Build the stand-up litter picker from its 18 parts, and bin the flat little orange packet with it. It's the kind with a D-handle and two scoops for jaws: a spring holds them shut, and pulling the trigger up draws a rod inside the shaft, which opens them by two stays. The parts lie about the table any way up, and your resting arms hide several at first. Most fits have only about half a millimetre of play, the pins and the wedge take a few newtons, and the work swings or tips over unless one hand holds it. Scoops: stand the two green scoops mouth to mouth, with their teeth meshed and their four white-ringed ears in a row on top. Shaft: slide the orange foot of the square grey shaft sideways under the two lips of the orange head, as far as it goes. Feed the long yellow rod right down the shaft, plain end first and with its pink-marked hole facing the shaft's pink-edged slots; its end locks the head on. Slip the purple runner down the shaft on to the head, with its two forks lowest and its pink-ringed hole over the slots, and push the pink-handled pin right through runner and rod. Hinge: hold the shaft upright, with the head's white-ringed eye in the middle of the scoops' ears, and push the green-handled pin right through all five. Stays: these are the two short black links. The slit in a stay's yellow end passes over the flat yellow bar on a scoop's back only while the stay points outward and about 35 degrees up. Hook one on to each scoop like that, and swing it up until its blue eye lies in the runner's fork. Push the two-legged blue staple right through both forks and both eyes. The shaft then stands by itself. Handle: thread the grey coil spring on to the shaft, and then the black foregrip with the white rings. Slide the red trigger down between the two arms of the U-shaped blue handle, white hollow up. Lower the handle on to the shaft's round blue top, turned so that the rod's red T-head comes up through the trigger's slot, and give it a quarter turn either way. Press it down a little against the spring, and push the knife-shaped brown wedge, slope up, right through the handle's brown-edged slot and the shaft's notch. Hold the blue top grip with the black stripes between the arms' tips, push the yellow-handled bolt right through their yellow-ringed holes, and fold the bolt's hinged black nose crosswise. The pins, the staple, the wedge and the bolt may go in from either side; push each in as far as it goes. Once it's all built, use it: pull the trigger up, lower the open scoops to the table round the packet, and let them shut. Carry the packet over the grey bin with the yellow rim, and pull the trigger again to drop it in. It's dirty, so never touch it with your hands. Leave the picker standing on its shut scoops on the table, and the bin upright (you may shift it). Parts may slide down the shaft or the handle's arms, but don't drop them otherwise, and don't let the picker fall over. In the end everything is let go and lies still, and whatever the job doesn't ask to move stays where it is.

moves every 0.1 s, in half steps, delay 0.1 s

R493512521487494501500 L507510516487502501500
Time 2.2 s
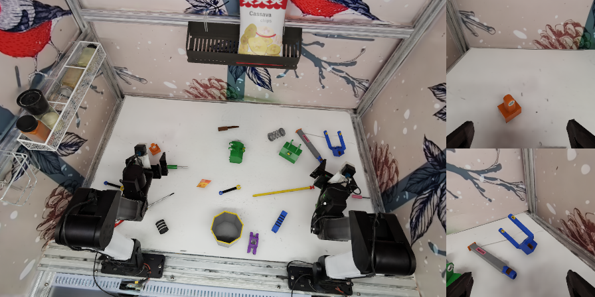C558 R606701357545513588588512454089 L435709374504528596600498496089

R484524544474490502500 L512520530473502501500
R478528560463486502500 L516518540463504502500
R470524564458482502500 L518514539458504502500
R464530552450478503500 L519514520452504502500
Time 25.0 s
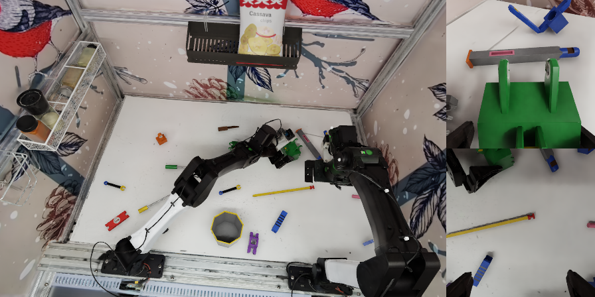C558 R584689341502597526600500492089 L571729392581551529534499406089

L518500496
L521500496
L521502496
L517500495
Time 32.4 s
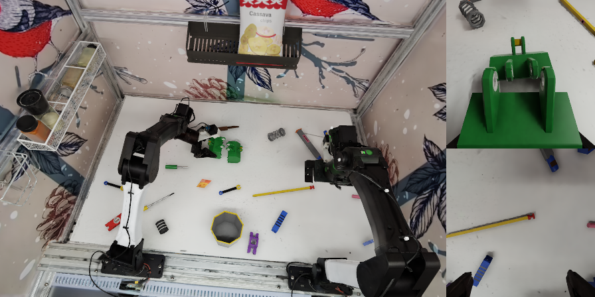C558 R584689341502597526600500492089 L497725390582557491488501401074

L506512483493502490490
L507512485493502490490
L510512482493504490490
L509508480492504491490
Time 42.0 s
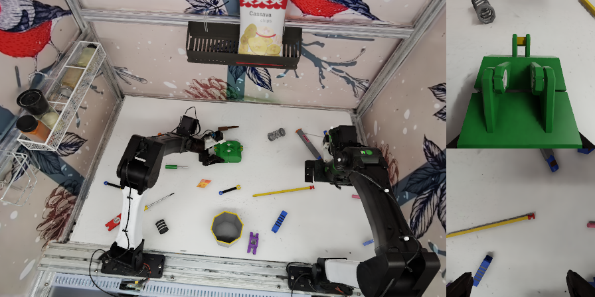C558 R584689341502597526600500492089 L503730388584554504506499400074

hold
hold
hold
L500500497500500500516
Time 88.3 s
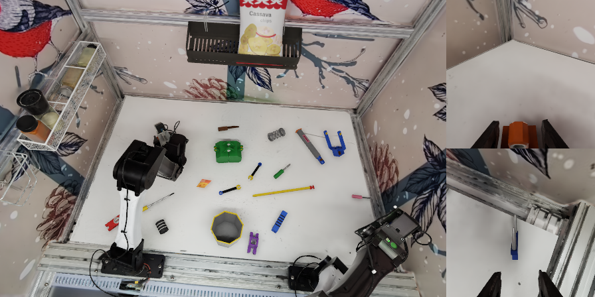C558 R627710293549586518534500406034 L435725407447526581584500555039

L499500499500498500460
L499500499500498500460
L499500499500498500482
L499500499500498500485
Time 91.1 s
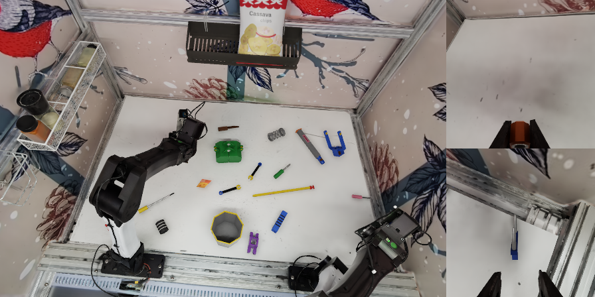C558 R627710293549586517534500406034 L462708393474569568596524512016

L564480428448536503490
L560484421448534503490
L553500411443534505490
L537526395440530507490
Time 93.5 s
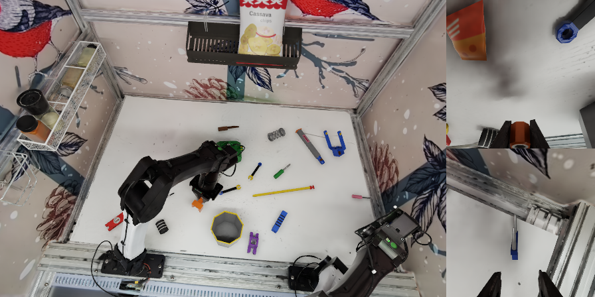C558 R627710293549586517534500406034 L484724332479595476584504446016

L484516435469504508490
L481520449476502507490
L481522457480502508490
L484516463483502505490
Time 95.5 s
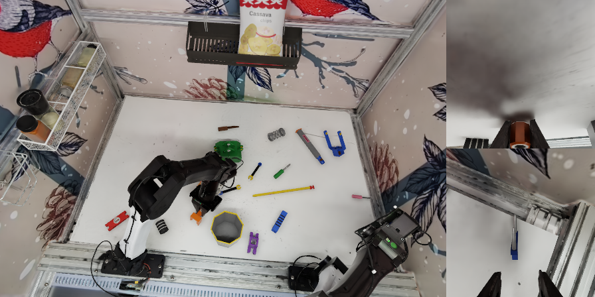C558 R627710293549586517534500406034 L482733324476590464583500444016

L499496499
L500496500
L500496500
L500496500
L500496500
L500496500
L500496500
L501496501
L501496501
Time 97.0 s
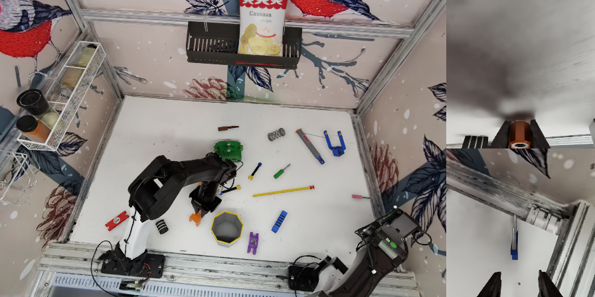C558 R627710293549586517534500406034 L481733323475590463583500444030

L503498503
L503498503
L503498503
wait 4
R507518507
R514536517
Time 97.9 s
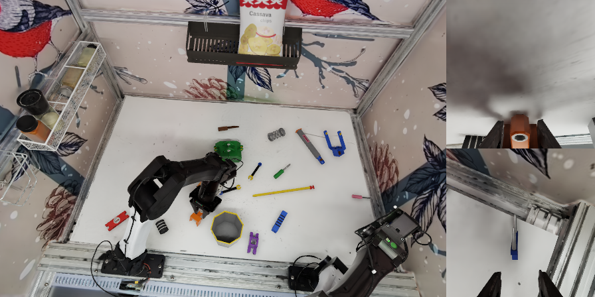C558 R627710293549586517534500406034 L481732323475590464583500444030

R514534517
R519532520
R525522520506502494500
R525524520506502494500
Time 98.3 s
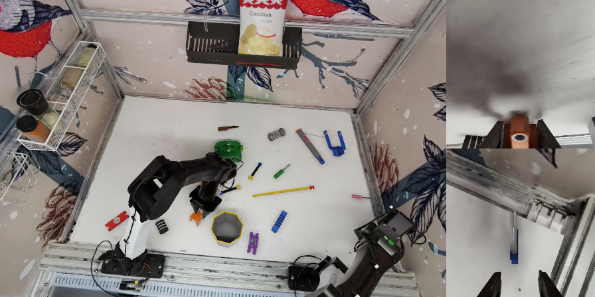C558 R628718294546587515534499406034 L481732323476590464583500444030

R522516517506502492500
R521512516506502492500
R518510513506502494500
R518510513506500494500
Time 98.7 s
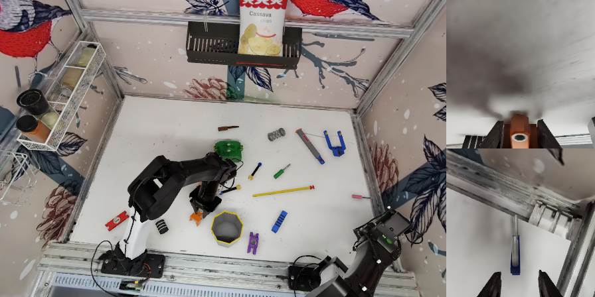C558 R629722295547587515534498406034 L482732323476590464583500444030

R517510512506500494500
R514514509504500496500
R513514510
R513508510
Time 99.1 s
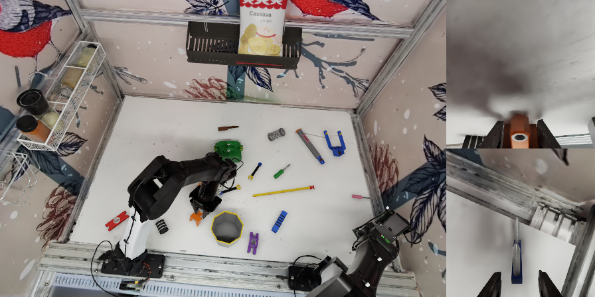C558 R630724296547587515533499406034 L482732323476590464583500444030

R511502509
R510498507
R508498506
R506500506
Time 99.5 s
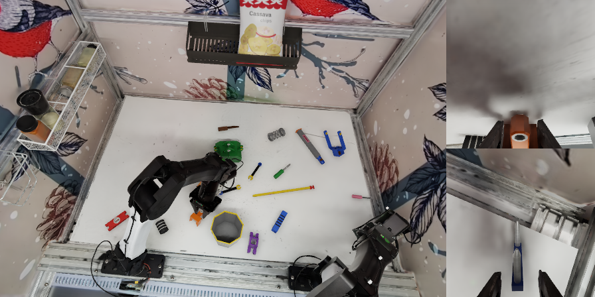C558 R631725296548586516533499406034 L482732323476590464583500444030

R506500506
R503500506
R501500504
hold
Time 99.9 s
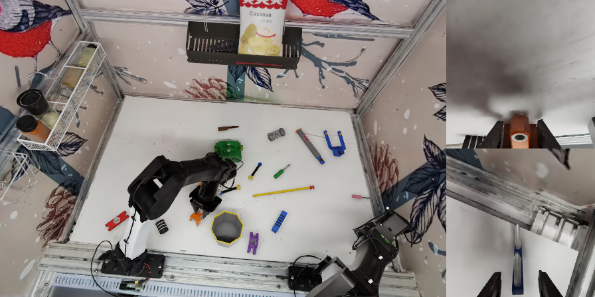C558 R632724297549586516533499406034 L482732323476590464583500444030

hold
hold
hold
hold
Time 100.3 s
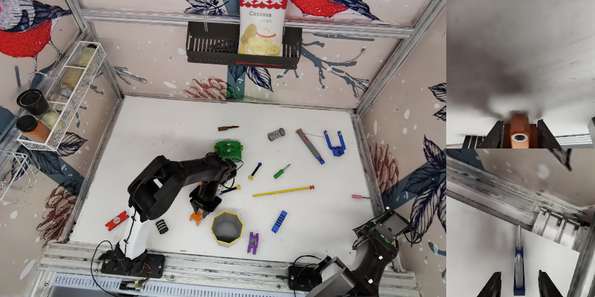C558 R632724297549586517533500406034 L482732323476590464583500444030

R499500499500500500465
R499500499500500500465
R499500499500500500487
R499500499500500500492
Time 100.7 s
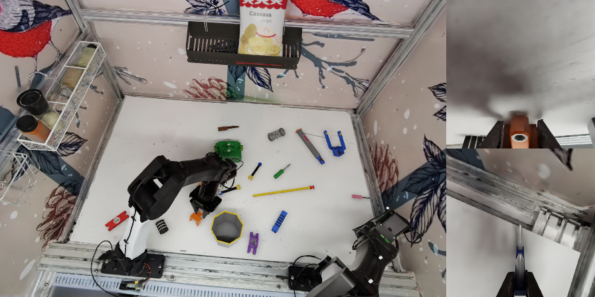C558 R632724297549586517534500406009 L482732323476590464583500444030

R499500499500500500491
R500500500500500500491
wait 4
R501472504 L501482504
R501444510 L503466509
R491432534494490494491 L498440516503498500500
R483426558492482486491 L488422517501496501500
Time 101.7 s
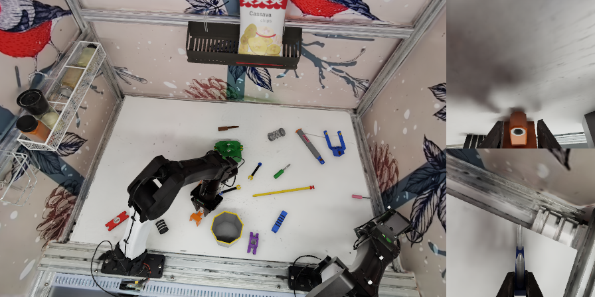C558 R632720299548586518535499406009 L484729325478591466583499444030

R481452543490486487491 L481438507
R481476532488492487491 L457446513506490503500
R485488531486494483491 L435456518511484503500
R482488542486490480491 L425458525517480500500
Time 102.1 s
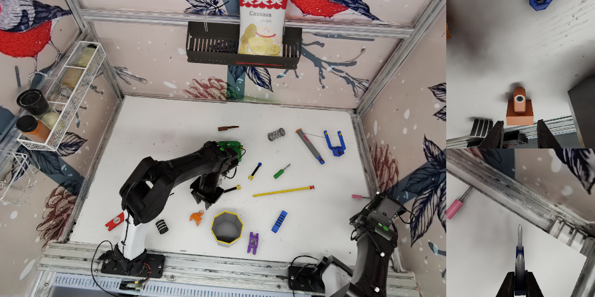C558 R626716308550584520549492413009 L482719329483594470585499447030

R483484552488488476491 L420456530521478499500
R489478558491490473491 L423462532524478499500
R493474559495490472491 L432472530521480499500
R494470564499490470491 L433474537523480498500
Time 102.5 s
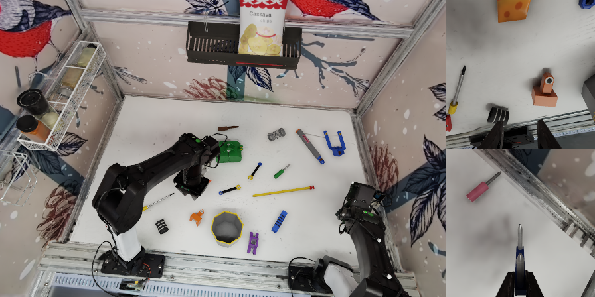C558 R619718315553583519560479423009 L471709333490598481590501457030

R493470568498488469491 L433472540526480498500
R492472566498488472491 L437476538524480496500
R490472571498488472491 L436472540526482495500
R487474570499486470491 L435472543527482493500
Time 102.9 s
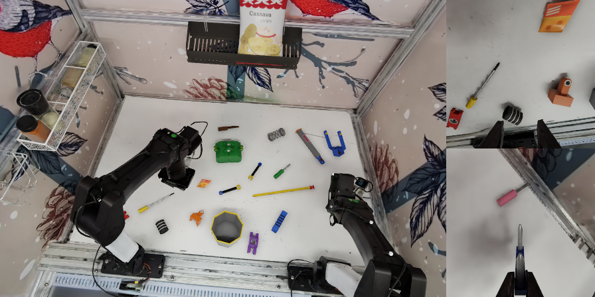C558 R615718324558579521567469432009 L462702339496600494595502469030

R487474568499486473491 L440476541526482495500
R484476570499484473491 L438472543527482496500
R483474572498482472491 L437470544528482495500
R482476570496482473491 L440474541526484495500
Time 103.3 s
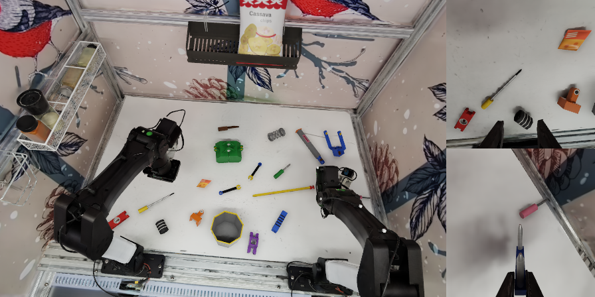C558 R611719333562574524571460442009 L452695344500600508598501480030

R479478573495478472491 L437472544526484495500
R477478577492476469491 L438470545527484493500
R480478569495478472491 L450476543523486495500
R476478576494476470491 L472486532517494495500
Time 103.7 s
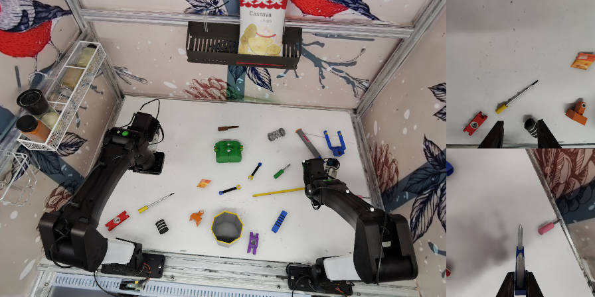C558 R606719343566570529573449455009 L442689349501598521600500492030

R472478580492474469491 L492498524509500497500
R477480569493478473491 L500504520506502497500
R475480572492476472491 L500506520
R472480574491474470491 L498506518
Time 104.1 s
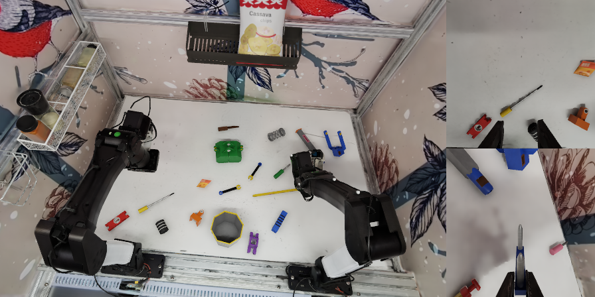C558 R601720352568565534573440468009 L441688350502597523600500492030

R476482567492480474491 L498506518
R470484573492476472491 L500506514
R472484569492476472491 L500508508
R473484565492478474491 L501510504
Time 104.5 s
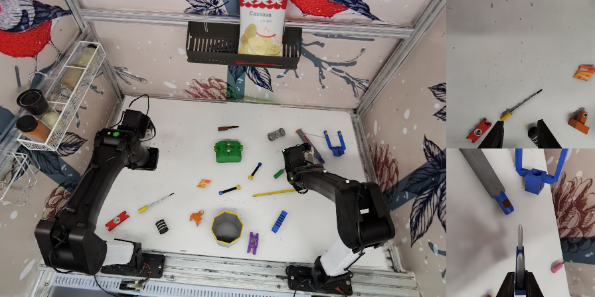C558 R596720362569561539570431482009 L441688352503596527600499492030

R476494556495482477491 L500510500
R484502546498486480491 L499510499
R485510539499490482491 L499506499
R487508535499492484491
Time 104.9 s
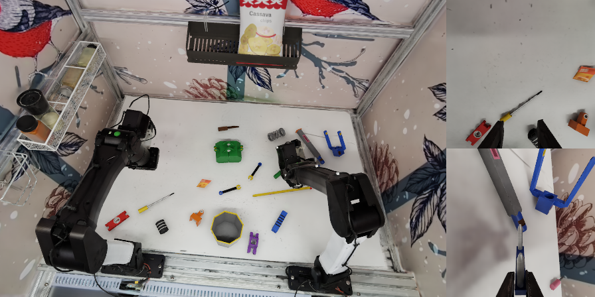C558 R593723368569559542567426493009 L441689352503597526600499492030

R490502529503496489491
R492498524507498490491
R495500518509500492491
R497504514506500492491
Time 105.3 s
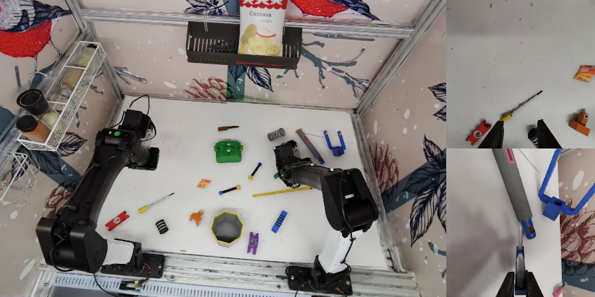C558 R592725370569557544566425495009 L441689352503597526600499492031

R497510508504502493491
R497514506503502492491
R499510504503502492491
R499504501503502492491
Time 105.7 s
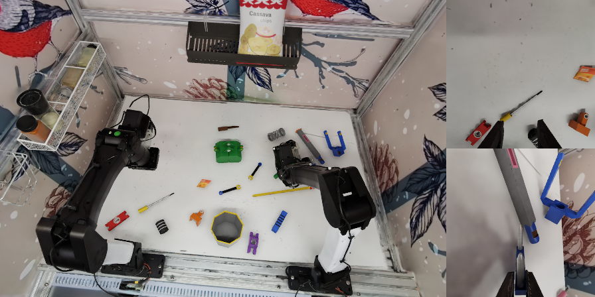C558 R592727371569557544565425495009 L441689352503597526600499492031

R499500501503502492491
R500500500502502493491
R499500499502502493491
R499500499500502492491
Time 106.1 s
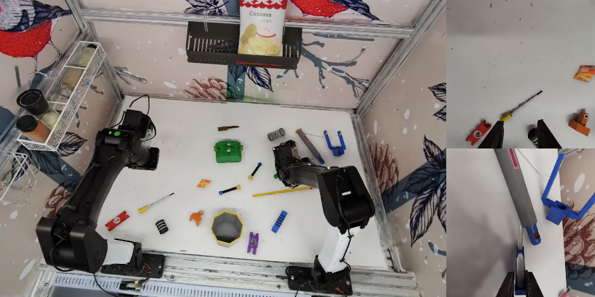C558 R592727372569556545565424494009 L441689352503597526600499492031

R499500499502502493491
R501500499501502496515
R503496500501502499515
R501498501500502500513
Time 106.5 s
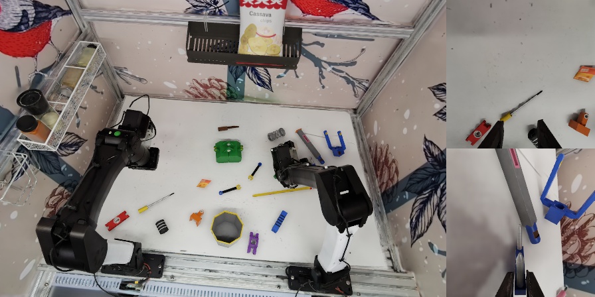C558 R592727371571554545563422494023 L441689352503597526600499492031

hold
hold
hold
hold
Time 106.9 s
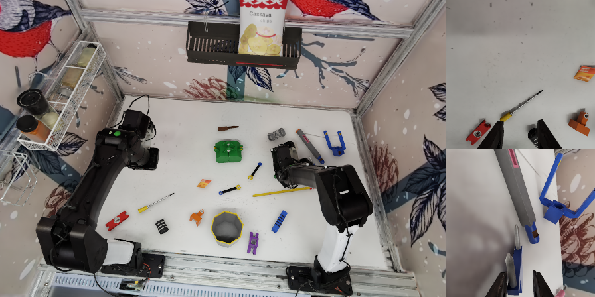C558 R592727371572554544562422494023 L441689352503597525600499492031

hold
R490492496
R480484488
R469476482
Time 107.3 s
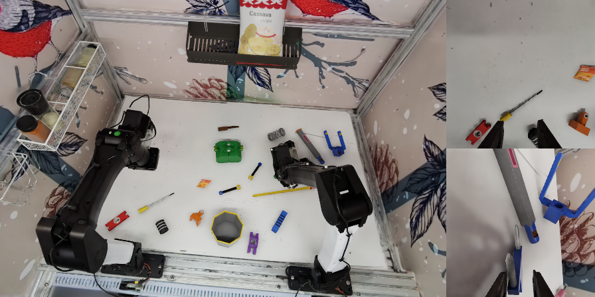C558 R591727371572555543563422494023 L441689352503597525600499492031

R462466478
R465454478
R471444478507502502500
R476436478507502502500
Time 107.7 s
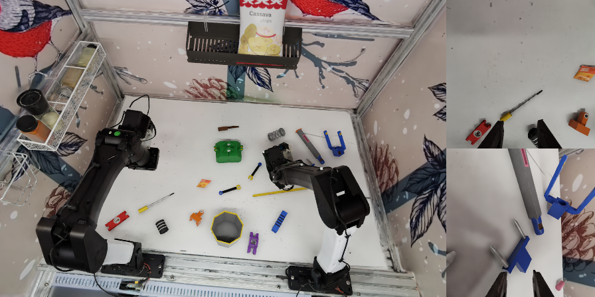C558 R585725368571555544563422496023 L441689352503597525600499492031

R476436478506502500500
R486450483
R495466489
R503478492
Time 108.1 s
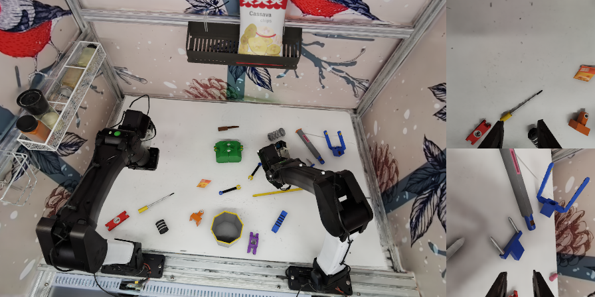C558 R581719366571555544563422495023 L441689352503597525600499492031

R503480494
R503478497
R501478499
R500480500
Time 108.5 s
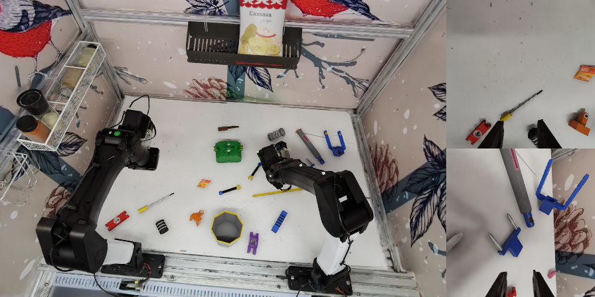C558 R582718365572555544563422495023 L441689352503597525600499492031

R500486500
R500494500
hold
hold
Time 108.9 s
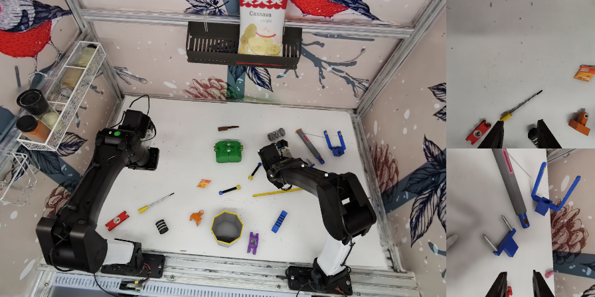C558 R582716365572554544563422493023 L441689352503597525600499492031

hold
R513502510501492513518
R526504519501484527518
R535508528502476540510
R537514536500470547500
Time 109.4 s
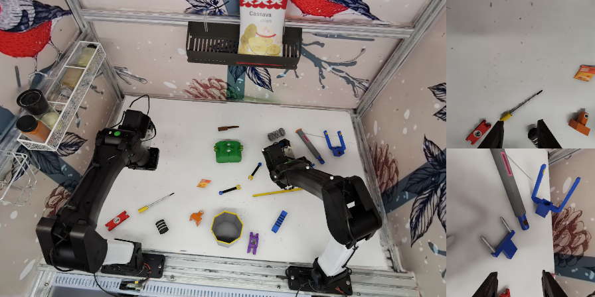C558 R587715366566559547569428493041 L441689352503597525600499492031

R522518546502462548500
R510520548502456548500
R505518548505452548500
R505514548506452550500
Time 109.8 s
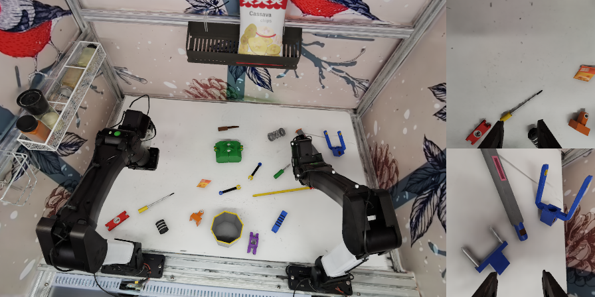C558 R595716370547570553583444500041 L441689352503597525600499492031

R502512548509450550500
R499508548509448550500
R498502549510448551500
R498496552513448551500
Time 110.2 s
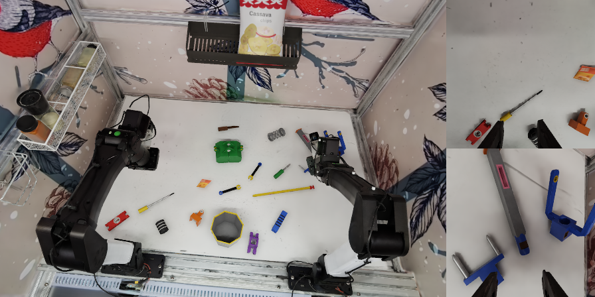C558 R601717374523577559593464512041 L441689352503597525600499492031

R495498552513450548500
R491508539509452544500
R482512528506456538500
R476512518505464528500
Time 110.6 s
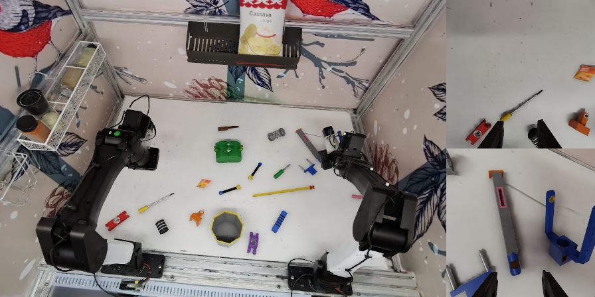C558 R606715380499576565595481523041 L441689352503597525600499492031

R477510514505470526500
R483510514504472524500
R491512517504474524500
R498510516504476524500
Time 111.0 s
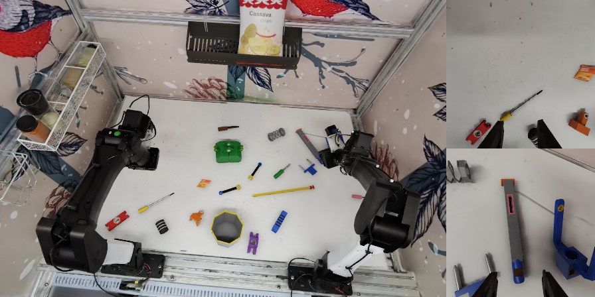C558 R606715382487575565594489531041 L441689352503597525600499492031

R496512513505476526500
R490512510504478524500
R486512505504480518500
R482512504503484514500
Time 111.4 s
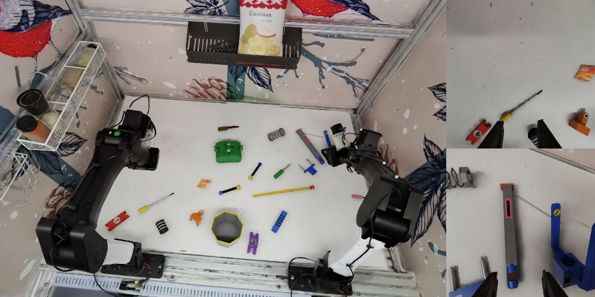C558 R608715384479573565594495535041 L441689352503597525600499492031

R482510504503486511500
R484510504504486510500
R486510505503488509500
R489510503503490509500
